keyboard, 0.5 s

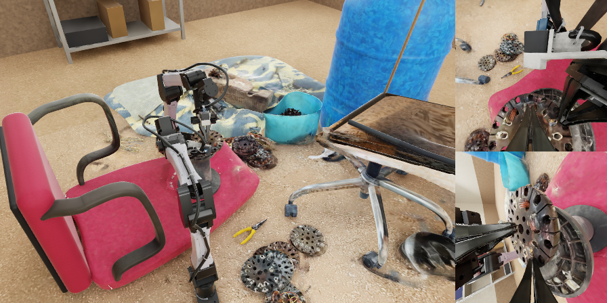R -136 785 1009, 36 55 75, -13 83 -54, 0. L -79 759 1010, 14 73 -67, -98 3 -17, 0. Camera 1112, 0 63 78, 100 0 0

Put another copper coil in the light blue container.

L> a1 r1 z28
